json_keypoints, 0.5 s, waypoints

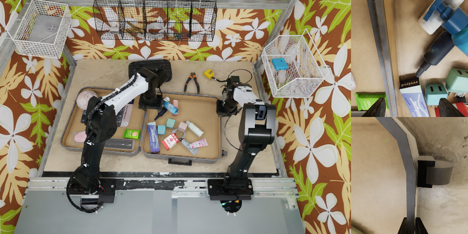R 354 -294 52, 7 15 -99, -8 -98 -15, 9. L 352 57 100, -2 0 -100, -10 -100 0, 62. Camera -150 -43 958, 47 -2 -88, 0 -100 2
{"right": {"points": [345.8, -311.9, 170.7, 355.3, -280.0, 54.4, 352.9, -308.7, 50.0]}, "left": {"points": [354.2, 56.6, 219.7, 348.1, 16.0, 99.7, 356.1, 97.6, 99.7]}}

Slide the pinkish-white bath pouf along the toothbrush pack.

{"right": {"points": [345.8, -311.9, 170.7, 355.1, -282.2, 54.1, 353.1, -306.4, 50.4]}, "left": {"points": [377.2, 203.6, 249.5, 376.3, 152.1, 132.0, 393.2, 241.2, 127.9]}}
